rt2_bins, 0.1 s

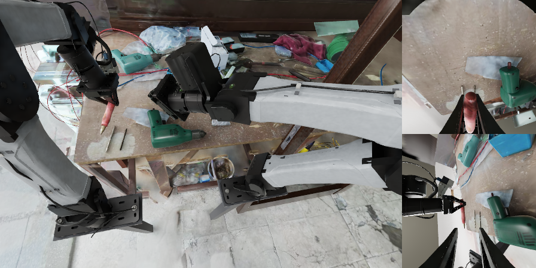R 236 38 173, 59 57 -57, -18 -59 -78, 38. L 319 182 84, -2 -17 -99, -20 -97 17, 20. Camera -95 15 525, 50 -18 -85, -19 -98 9

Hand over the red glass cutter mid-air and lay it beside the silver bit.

0 128 129 128 128 128 128 150 126 136 123 134 127 129 255
